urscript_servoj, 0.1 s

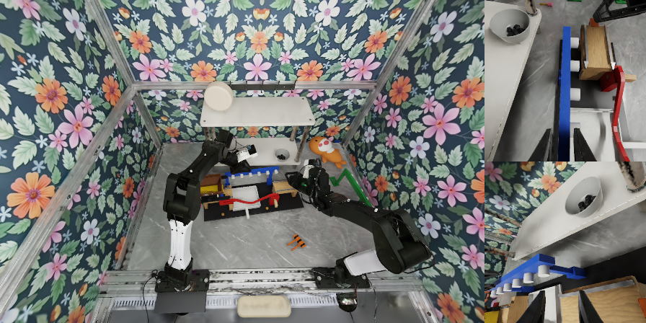R joints 19 84 39 19 -8 47, 394 -148 152, 78 42 -46, -1 -73 -69, 32. L joints -18 120 104 -49 42 52, 431 44 168, 8 -72 -69, -99 -15 4, 23. Camera -125 84 908, 63 -1 -78, -2 -100 0
servoj([0.3329, 1.4606, 0.6746, 0.3264, -0.1472, 0.8152]) # right
rq_move(169) # right
servoj([-0.3184, 2.0945, 1.8237, -0.8591, 0.7295, 0.9121]) # left
rq_move(194) # left

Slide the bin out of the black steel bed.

rq_move(168) # right
servoj([-0.3137, 2.0704, 1.8126, -0.8498, 0.7331, 0.9296]) # left
rq_move(191) # left
